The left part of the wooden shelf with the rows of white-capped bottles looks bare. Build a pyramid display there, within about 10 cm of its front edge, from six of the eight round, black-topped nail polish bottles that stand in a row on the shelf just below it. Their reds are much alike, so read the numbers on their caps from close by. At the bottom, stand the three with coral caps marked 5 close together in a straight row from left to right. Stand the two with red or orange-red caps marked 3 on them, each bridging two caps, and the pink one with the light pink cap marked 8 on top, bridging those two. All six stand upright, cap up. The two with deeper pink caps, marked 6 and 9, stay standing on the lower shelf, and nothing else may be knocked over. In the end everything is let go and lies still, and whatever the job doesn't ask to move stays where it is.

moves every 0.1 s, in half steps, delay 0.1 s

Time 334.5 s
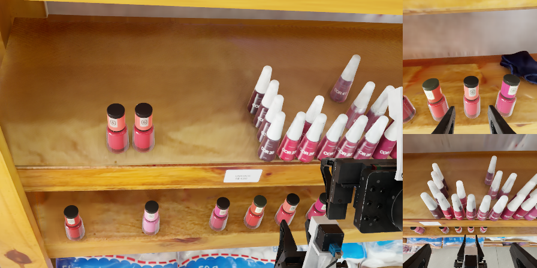C550 R558601328490552585599502511094 L556663342492508599600502508040

hold
L497502503
L498504502
L496504501
L496502501
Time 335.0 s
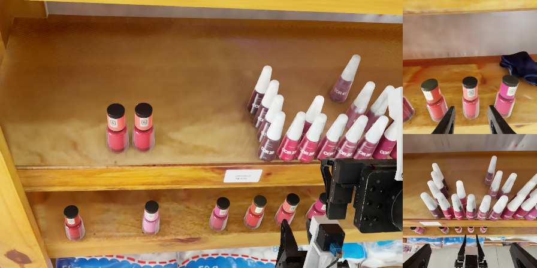C550 R558601328490552585599502511094 L556663342492508599600502508040

L496500501
hold
L496498501
L496498507
L497500512
L496500526
L498500538
L498502545
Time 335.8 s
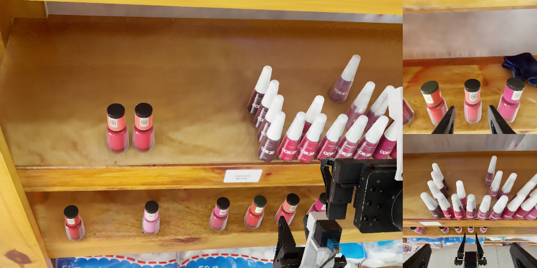C550 R558601328490552585599502511094 L555663344490508599600501510040

L502502547
L506502536500508502500
L511504525497508503500
L514502509498510502495
L518500502500510502495
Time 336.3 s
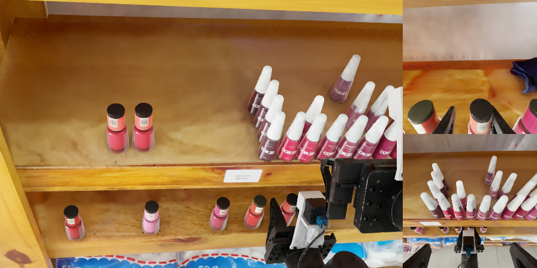C550 R558601328490552585599502511094 L553663353488508599599501512039

L515500499500508502500
L513500499500508502500
L513500499500506500495
L513498499500506500495
L511498498500506498480
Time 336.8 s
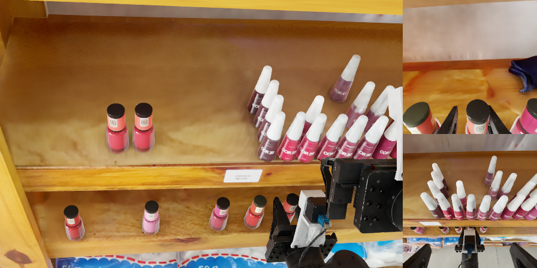C550 R558601328490552585599502511094 L553663353489508599599502510033

L509498498500504498482
L507498497500502498491
L505498497500502498494
L503484497500500498494
L501472496500500500494
L504464462500500500504
L505456429
L488448397
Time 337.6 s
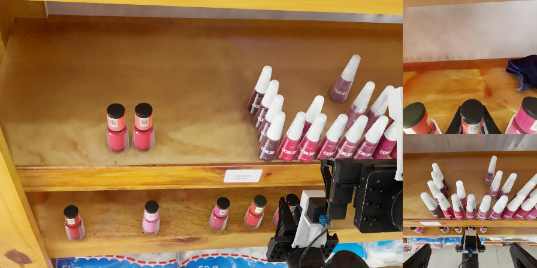C550 R558601328490552585599502511094 L554663352492508599600503508021

L471440379
L421430411504494493500
L378420451505490489500
L350400484508488483500
L345386499509486479500
